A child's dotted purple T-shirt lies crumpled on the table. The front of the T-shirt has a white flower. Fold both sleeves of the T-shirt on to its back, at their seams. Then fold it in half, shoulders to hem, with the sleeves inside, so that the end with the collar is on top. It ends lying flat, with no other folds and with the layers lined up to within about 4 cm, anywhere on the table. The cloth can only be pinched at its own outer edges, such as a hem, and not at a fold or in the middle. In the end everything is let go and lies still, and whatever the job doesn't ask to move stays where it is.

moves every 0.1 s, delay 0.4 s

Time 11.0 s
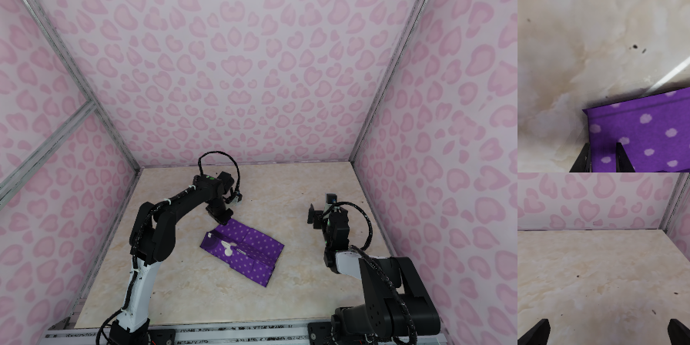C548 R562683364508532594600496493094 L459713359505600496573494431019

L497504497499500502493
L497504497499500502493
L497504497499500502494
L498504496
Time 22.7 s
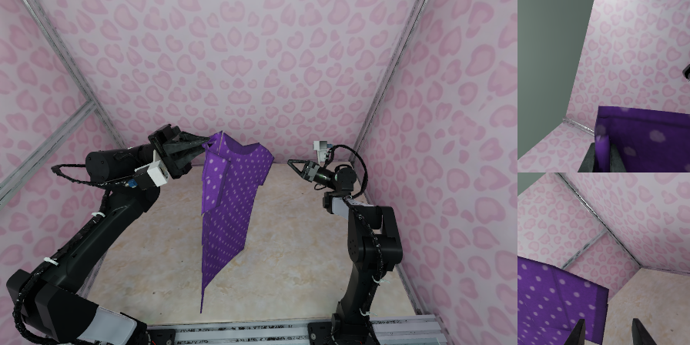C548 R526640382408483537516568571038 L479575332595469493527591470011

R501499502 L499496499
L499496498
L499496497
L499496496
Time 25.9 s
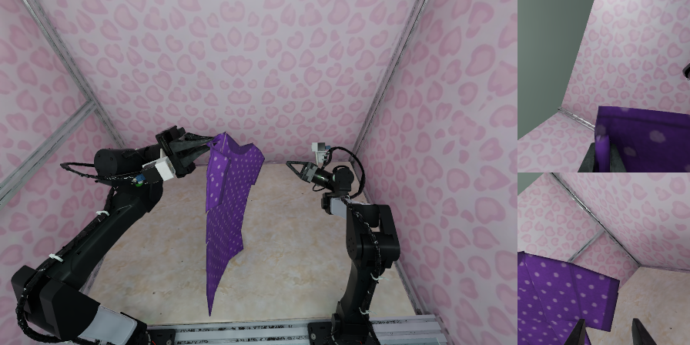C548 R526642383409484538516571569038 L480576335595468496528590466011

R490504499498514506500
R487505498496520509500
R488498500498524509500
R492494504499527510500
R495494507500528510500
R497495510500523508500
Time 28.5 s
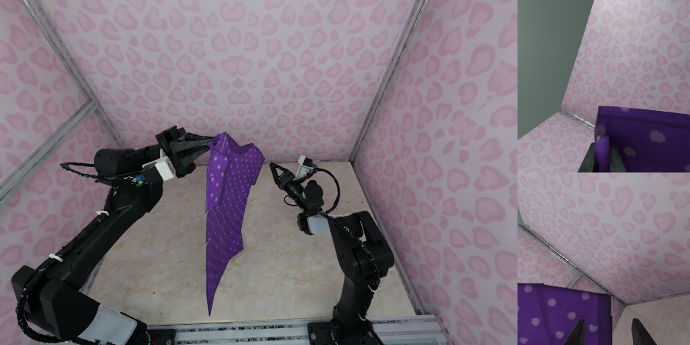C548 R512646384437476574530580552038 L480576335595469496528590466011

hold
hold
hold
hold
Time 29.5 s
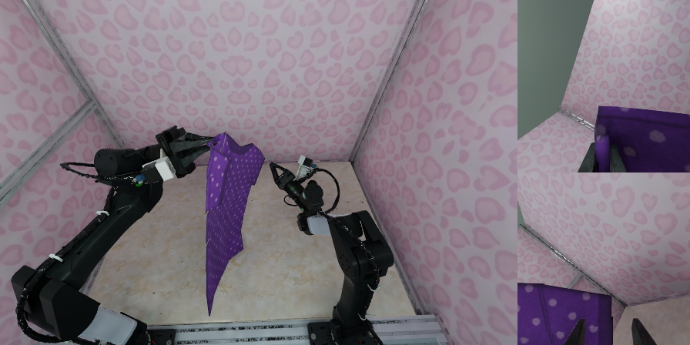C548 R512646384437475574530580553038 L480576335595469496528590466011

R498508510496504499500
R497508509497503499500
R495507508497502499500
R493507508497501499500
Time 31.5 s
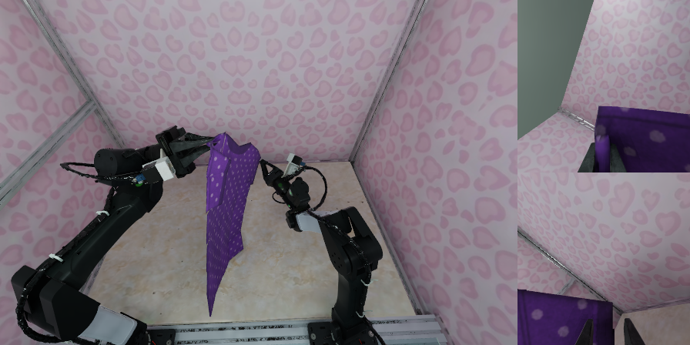C548 R503646388441476577534579550025 L480576335595469496528590466011

hold
hold
hold
hold
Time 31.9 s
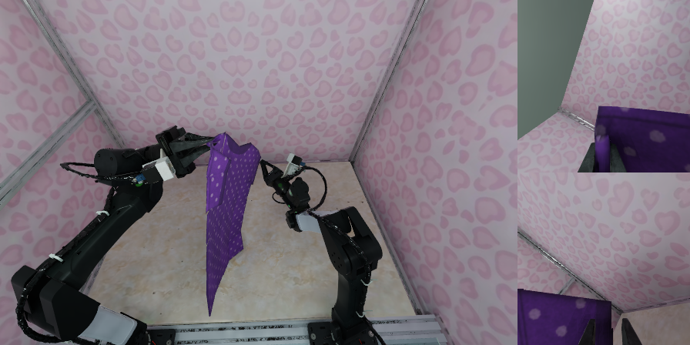C548 R503646388441476577534579550020 L480576335595469496528590466011

R501498499501500500495
R501498499501500500494
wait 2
R500498499
R500498499
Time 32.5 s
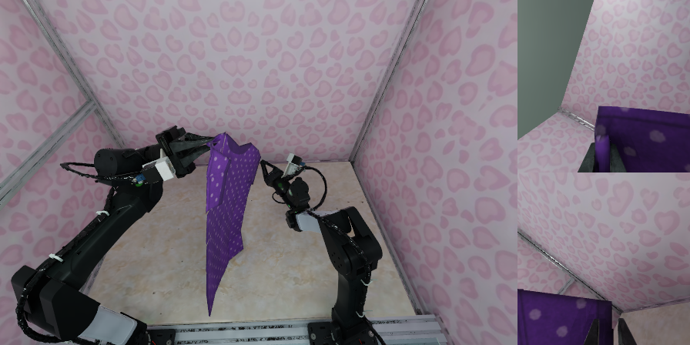C548 R503646388441476577534580550014 L480576335595469496528590466011

R500498499501500500488
R500498499501500500488
R500498499501500500490
R501498499501500500490
R500498499501500500490
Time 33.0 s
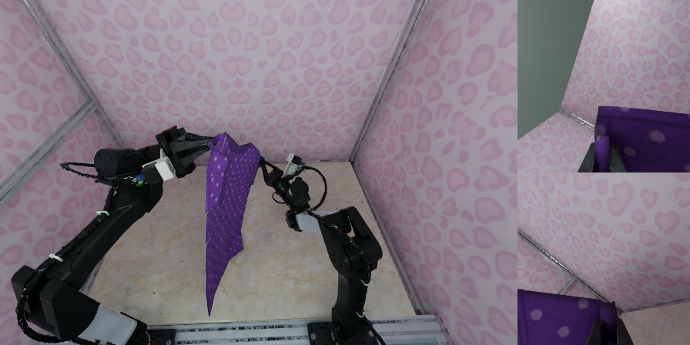C548 R503646388441476577534580550012 L480576335595469496528590466011

R500498499
R500499499
hold
hold
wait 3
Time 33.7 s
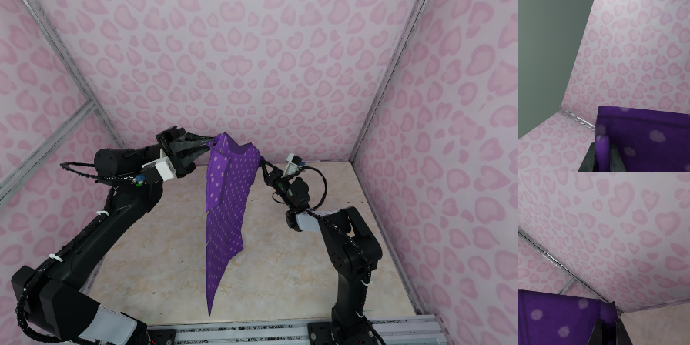C548 R503646388441476577534579551011 L480576335595469496528590466011

R503486500503499498490 L500498491504501498490
R507471500508499496490 L500496481508501497490
R508457499512497494490 L500494473512502495490
R508459498511497495490 L500496476510501496490
R506456496511497494490 L498494471511501495490
R504459495510496492490 L497493469512501495490
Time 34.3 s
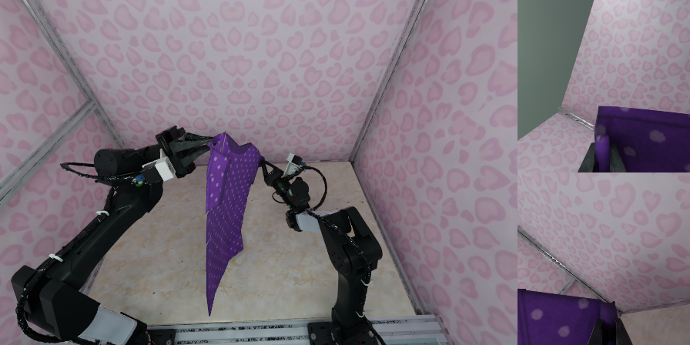C548 R503645388441475577535578552011 L480576335595468496529590467011

R505456496511495491490 L498492465514501494490
R505465496509496493490 L498494472511500495490
R505465495509496493490 L498496473511500495490
R503465494509496492490 L499498474511500495490
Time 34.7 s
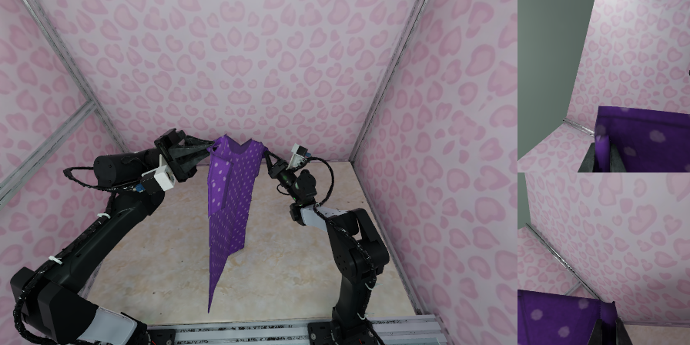C548 R506632389439468572537569562011 L481574328594466490531592476011

R504459494511496491490 L500500471512501494490
R507452491513496490490 L501503469514501494490
R507450489515496490490 L501506468516500494490
R505458489513496490490 L501507471515500494490
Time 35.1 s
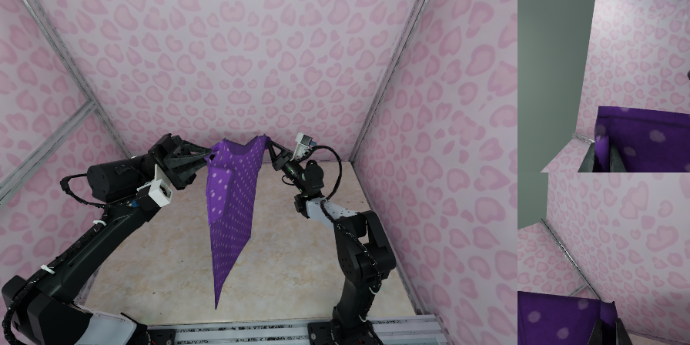C548 R509621388435463566539558571011 L482572320592465484534593487011

R504461488513496490490 L502512471517500494490
R504462486513495489490 L503517470518500494490
R503468488511496490490 L503517475515500496490
R504466485512496490490 L503519474517500496490
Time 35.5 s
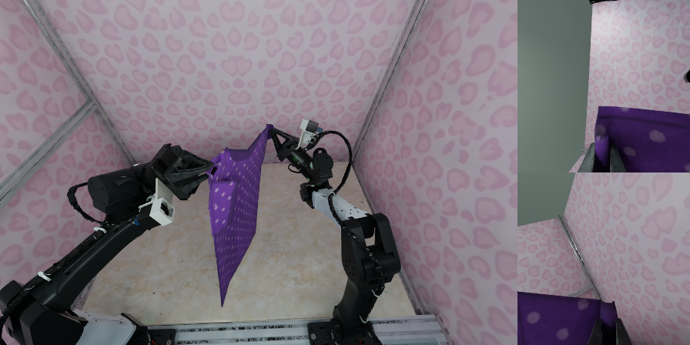C548 R512606387430457557541541581011 L483573312590464477537593499011

R504466483513496489490 L504521474519500496490
R503471485510497491490 L504520477517500496490
R504468482512497490490 L505524477518500497490
R503468481512497490490 L506527477519499496490
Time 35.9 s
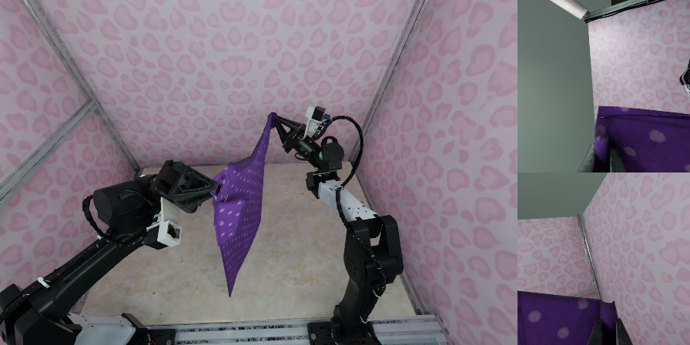C548 R513596384425455549542525587011 L485576305589464471541591511011

R502474484510497491490 L505525480516500497490
R503474481511498491490 L507529481518500497490
R502476479512498490490 L509534482520499498490
R502482483509498492490 L507530485516499499490
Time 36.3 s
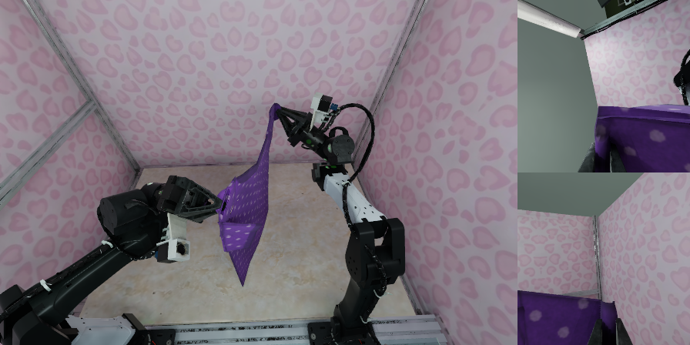C548 R515585379420454539541506591011 L488582299587466464544586526011

R502478478511498491490 L509533485517499499490
R502478475512498491490 L510536486519499498490
R502482480509499492490 L508532488515500499490
R502478476511499492490 L510534490517500500490
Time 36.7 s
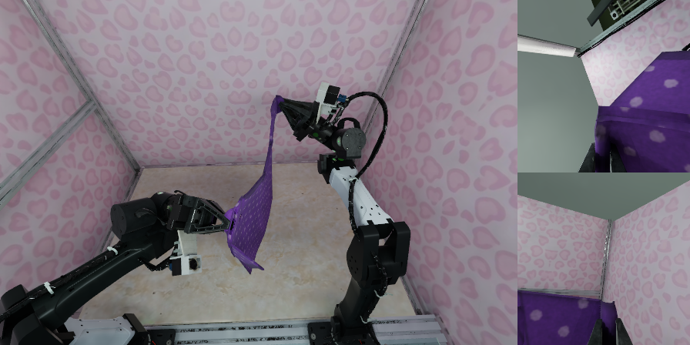C548 R516576372415455529538486591011 L491589294586471459546579540011

R502477473512499492490 L510535490519499499490
R502480478509499493490 L509532490515500500490
R502488487503499496490 L504525492510500501525
R502496498497499498490 L500516495505500501525
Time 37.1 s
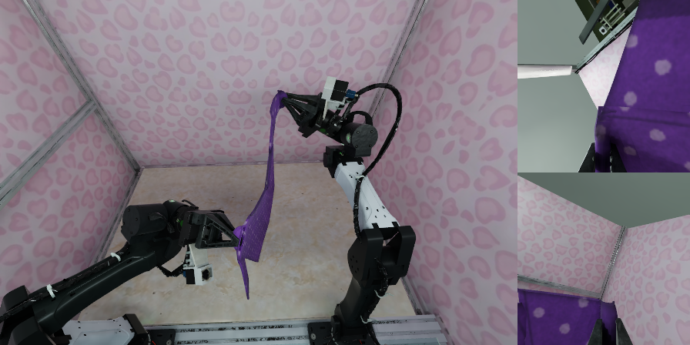C548 R517568364411459519535465587011 L495597290586477454547570554011

R502500505493500500490 L498511495502500501520
R502499506492500501490 L497509494
R502499507492500501490 L497508494
R502499508492500501490 L497508494
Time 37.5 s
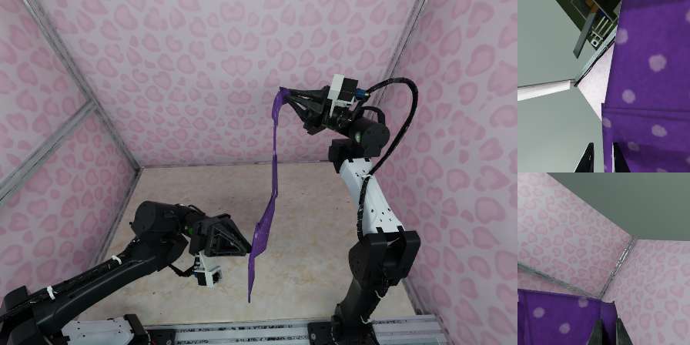C548 R517563357409461512532451581011 L497603289586482453547562562025

R503499509492502501490 L487508503496500503500
R504499509493504501490 L477509512494498505500
R504500510495507500490 L477507514489496507500
R505500509498509500490 L482502512485494509500
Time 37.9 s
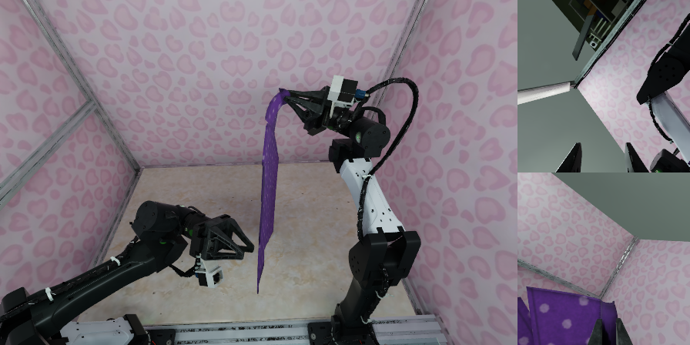C548 R517563357408462512531450581011 L497604288586483453547561564035

R506502512498512500490 L489499505481493510500
R507504517498513500490 L494501506478491511500
R508505521498514501490 L499506513473488512500
R509505523498515501490 L503510519470486513500
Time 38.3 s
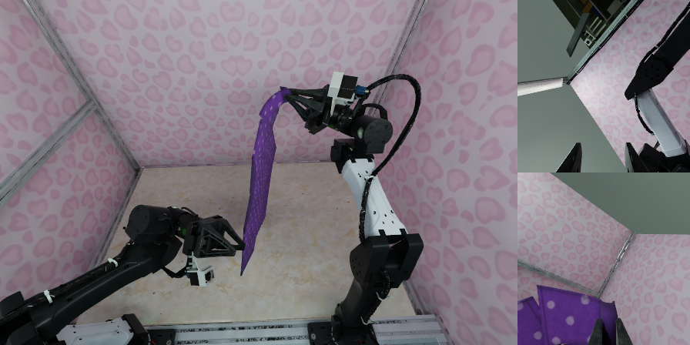C548 R518563358408464517534453581011 L491608292589484458541569560035

R509506523498516501490 L505512523469485513500
R509506522498517501490 L505512523469485512500
R510505520499517501490 L504512522469485510500
R510505519499517501490 L503512521469486509500
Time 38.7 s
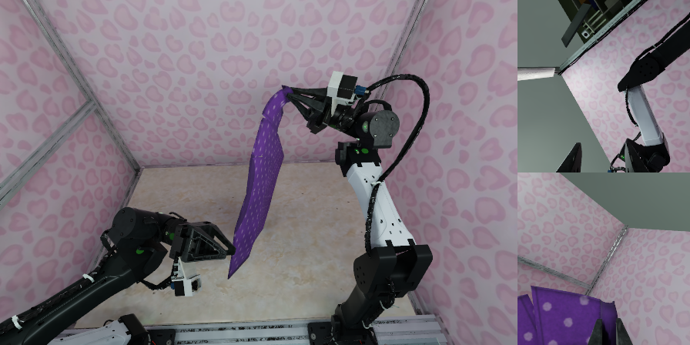C548 R519563359409466524539451578011 L489606290592485464533579551035

R509505520500516500490 L502511521469485508500
R509506520500516500490 L502510519470486507500
R509506519500516499490 L501510519470486505500
R508505517500516499490 L501510519470486504500
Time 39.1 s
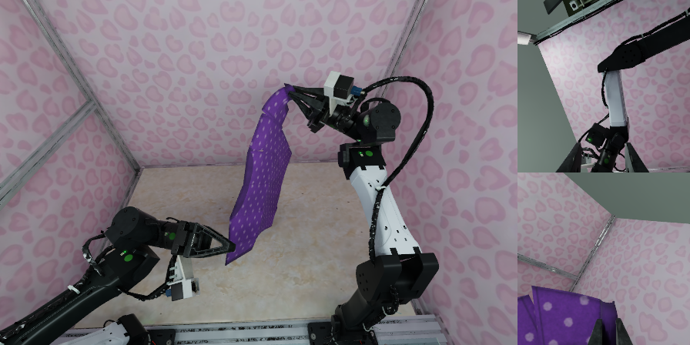C548 R520564363413467536548451572011 L489609294597487480519593532035

R508503514501516499490 L500511520470486502500
R508503513502515499490 L500509520470486501500
R508502513502515499490 L499509520471486500500
R507503513502515498490 L499507520471485498500
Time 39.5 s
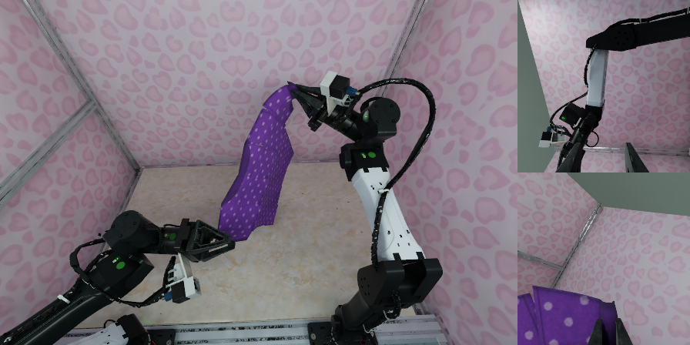C548 R522565367418468548557450565011 L488613298599490495511599508035

R506504512502515498490 L499508520472485497500
R505502511502514498490 L498507521472485496500
R505501509503514498490 L498507522472485494500
R505500509503514498490 L497506522473485493500
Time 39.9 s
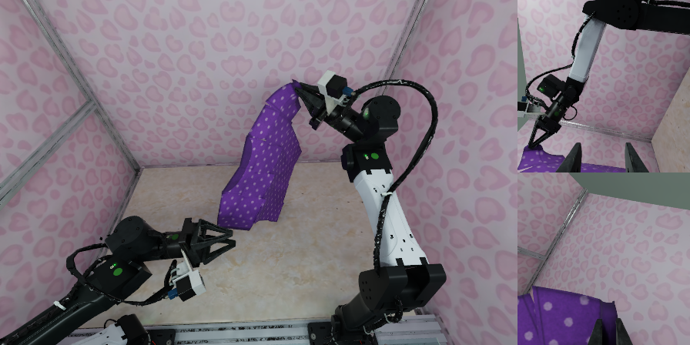C548 R525566371425470558565449557011 L488617303599493510509598482035

R506499508504514498490 L497506521474485491500
R506498507504514498490 L496504522475485490500
R506498507504514498490 L496503522475485488500
R506497506504513497490 L496501522476485487500
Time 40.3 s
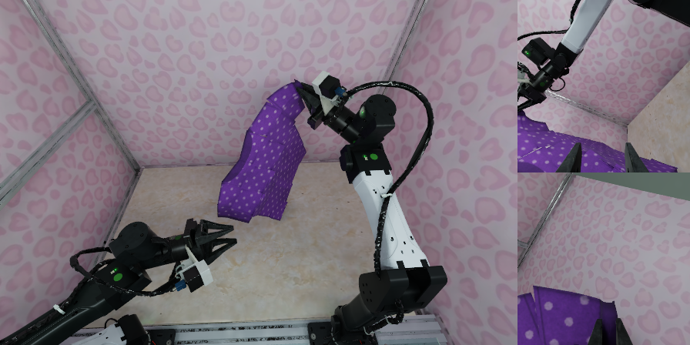C548 R527567375432472568570448548011 L487622307597496525514590459035

R506497506505513497490 L496500522477485485500
R506496506505513497490 L496499523478484484500
R505495505505513498490 L497499524479484483500
R505495505505513498490 L497500525479484482500
